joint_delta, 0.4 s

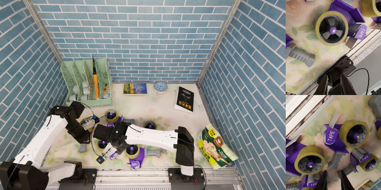R joints 76 107 98 -67 7 -66, 119 85 161, 16 20 -97, 61 75 26, 23. L joints -8 69 63 -90 14 32, 144 244 164, -14 -22 -97, -62 -75 25, 22. Camera -124 -48 880, 64 -1 -77, -1 -100 1

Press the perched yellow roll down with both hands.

R501466468487502510568 L514476487460490522568
